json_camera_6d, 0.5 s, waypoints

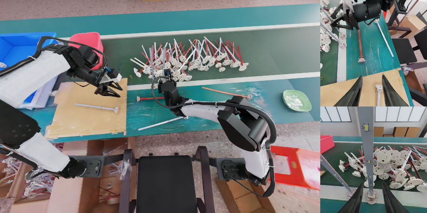R 25 -169 626, -15 -80 58, 99 -14 5, 38. L -205 -71 519, 69 43 58, -10 85 -51, 38. Camera 610, -1 -37 -93
{"right": {"position": [0.025, -0.169, 0.626], "rotation": [-0.038, -0.579, -0.814, 0.989, -0.140, 0.053], "gripper": 0.038}, "left": {"position": [-0.205, -0.071, 0.519], "rotation": [0.719, -0.291, -0.631, -0.103, 0.853, -0.511], "gripper": 0.038}}

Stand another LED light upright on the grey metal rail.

{"right": {"position": [0.047, -0.130, 0.576], "rotation": [-0.023, -0.551, -0.834, 0.975, -0.198, 0.103], "gripper": 0.039}, "left": {"position": [-0.153, -0.069, 0.577], "rotation": [0.883, -0.230, -0.409, -0.011, 0.861, -0.508], "gripper": 0.039}}
